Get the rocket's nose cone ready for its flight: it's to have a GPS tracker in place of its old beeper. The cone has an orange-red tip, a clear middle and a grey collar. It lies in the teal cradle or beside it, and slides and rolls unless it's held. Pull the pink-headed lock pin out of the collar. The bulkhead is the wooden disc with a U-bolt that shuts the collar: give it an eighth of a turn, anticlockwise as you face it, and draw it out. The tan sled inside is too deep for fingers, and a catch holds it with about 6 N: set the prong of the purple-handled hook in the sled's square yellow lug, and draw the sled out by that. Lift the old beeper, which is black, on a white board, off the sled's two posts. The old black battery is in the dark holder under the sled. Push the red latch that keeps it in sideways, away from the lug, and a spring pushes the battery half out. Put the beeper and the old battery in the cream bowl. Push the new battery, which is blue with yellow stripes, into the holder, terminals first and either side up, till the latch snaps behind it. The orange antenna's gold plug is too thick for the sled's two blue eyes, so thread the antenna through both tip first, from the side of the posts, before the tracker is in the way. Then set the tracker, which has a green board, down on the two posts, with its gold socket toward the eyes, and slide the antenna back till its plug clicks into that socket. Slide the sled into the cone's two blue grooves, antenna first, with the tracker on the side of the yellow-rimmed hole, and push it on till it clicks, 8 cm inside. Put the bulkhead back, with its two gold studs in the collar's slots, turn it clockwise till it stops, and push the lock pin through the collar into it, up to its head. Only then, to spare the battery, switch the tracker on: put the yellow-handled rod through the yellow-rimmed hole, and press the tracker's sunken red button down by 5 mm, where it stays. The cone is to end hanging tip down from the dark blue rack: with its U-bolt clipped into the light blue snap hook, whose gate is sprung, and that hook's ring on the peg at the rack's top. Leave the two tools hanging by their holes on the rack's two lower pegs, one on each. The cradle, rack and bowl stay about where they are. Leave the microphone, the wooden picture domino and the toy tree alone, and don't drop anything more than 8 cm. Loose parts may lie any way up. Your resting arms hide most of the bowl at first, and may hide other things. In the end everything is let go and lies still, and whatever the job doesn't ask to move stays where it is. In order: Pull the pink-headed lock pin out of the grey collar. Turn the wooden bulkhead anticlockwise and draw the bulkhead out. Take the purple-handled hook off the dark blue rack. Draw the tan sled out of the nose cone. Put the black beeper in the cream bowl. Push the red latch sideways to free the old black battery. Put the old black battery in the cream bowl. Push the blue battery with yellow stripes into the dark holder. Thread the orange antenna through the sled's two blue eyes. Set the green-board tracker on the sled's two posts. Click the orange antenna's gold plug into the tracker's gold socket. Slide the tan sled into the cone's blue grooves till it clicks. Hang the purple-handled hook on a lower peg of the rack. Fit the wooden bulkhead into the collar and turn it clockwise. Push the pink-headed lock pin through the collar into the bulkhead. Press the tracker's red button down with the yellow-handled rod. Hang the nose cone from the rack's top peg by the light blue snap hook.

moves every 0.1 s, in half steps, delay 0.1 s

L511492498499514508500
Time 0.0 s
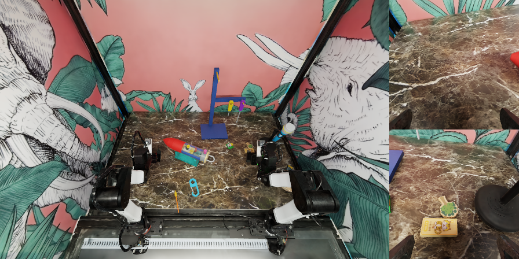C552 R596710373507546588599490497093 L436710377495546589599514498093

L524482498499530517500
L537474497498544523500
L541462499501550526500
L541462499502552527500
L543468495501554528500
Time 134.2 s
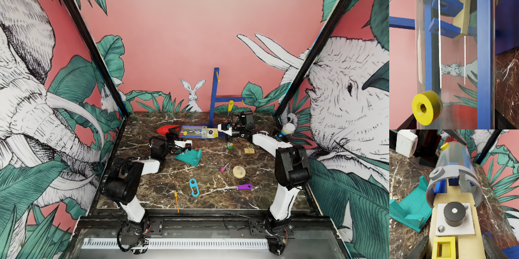C552 R531682385409537521507464593056 L486681389551511585505599485071

R510456494510512478490 L498492501
R513460494510510484490 L498494501
R517462496509506489490 L498494501
R520464496509504495490 L498496501
R519466497507502496490 L498496501
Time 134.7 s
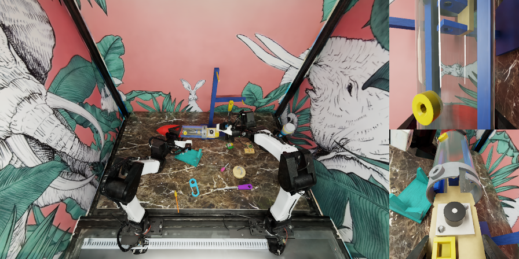C552 R533680384415546527509463592056 L486681389551510585505599485071

R519466494507500499490 L498496501
R522466492508498501490 L498496501
R524468488507496502490 L498496501
R519468486505494503490
R519468486507494505490
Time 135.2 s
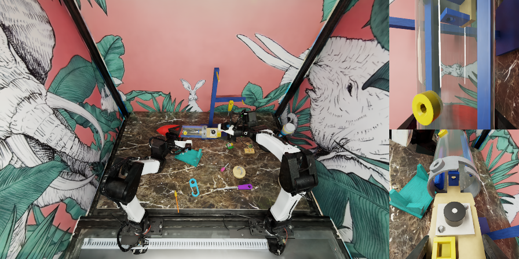C552 R536680383417548527509463593056 L486681389551510585505599485071

R518466484507494505490
R517462486508492506490
R515460484509492508490
R513458484509492508490
R511456485512492508490
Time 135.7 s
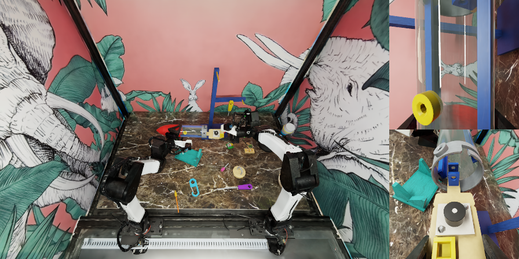C552 R540682383418550527509465593056 L486680389551509586506599486071

R513454484512492508490
R515454484512492508490
R517456486511492509490
R515458484509492508490
R514460485509494508490 L500504500
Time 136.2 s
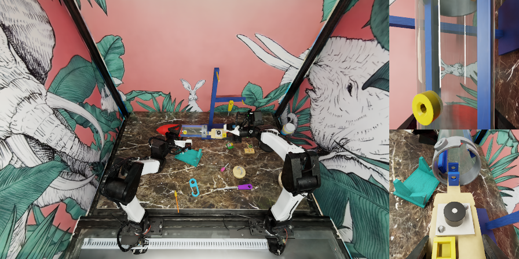C552 R543681383417549527509464593056 L486680389551509586506599486071

R514462488511494506490 L500504500
R513464491511494506490 L500504500
R516466491511494506490 L500504500
R515466493510496505490
R509466492508496506490
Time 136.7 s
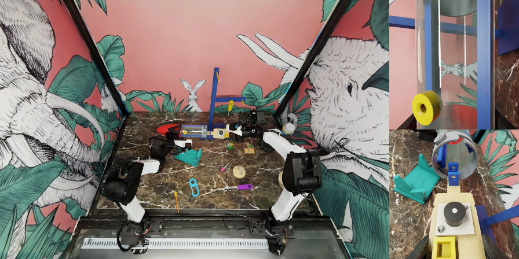C552 R546681383418549528510464593056 L486680389551509586506599486071

R505466490508494506490
R499466490508494506490
R499464490508494506490
R498464491511494506490
R498462491511494506490
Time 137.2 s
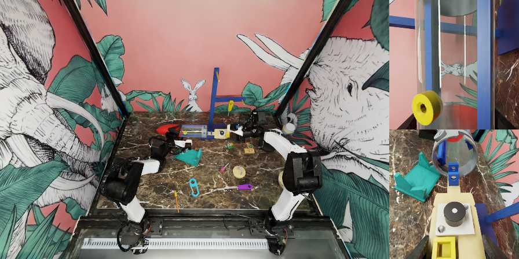C552 R547682383418550528510464593056 L486680389551509586506599486071

R499464493511494506490
R499470496508496506490
R497482497504498505490
R498494501
hold
